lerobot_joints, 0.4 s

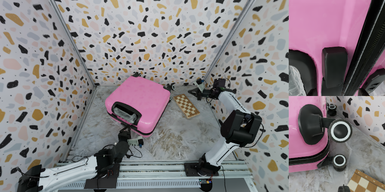R joints -17 109 92 -39 -58 -51, 469 -301 225, 53 73 -43, 81 -59 0, 0. L joints -65 41 11 5 -50 68, 210 151 146, 93 -22 -28, -28 3 -96, 46. Camera -58 62 802, 64 -2 -77, -1 -100 1
{"right_j1.pos": -17.3, "right_j2.pos": 108.8, "right_j3.pos": 91.8, "right_j4.pos": -39.0, "right_j5.pos": -58.4, "right_j6.pos": -51.2, "right_grip.pos": 0, "left_j1.pos": -65.3, "left_j2.pos": 41.2, "left_j3.pos": 10.9, "left_j4.pos": 5.0, "left_j5.pos": -49.7, "left_j6.pos": 68.0, "left_grip.pos": 49}

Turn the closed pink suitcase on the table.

{"right_j1.pos": -12.7, "right_j2.pos": 120.7, "right_j3.pos": 107.9, "right_j4.pos": -43.8, "right_j5.pos": -56.9, "right_j6.pos": -49.2, "right_grip.pos": 0, "left_j1.pos": -71.2, "left_j2.pos": 31.5, "left_j3.pos": 13.5, "left_j4.pos": -10.5, "left_j5.pos": -54.1, "left_j6.pos": 62.4, "left_grip.pos": 49}
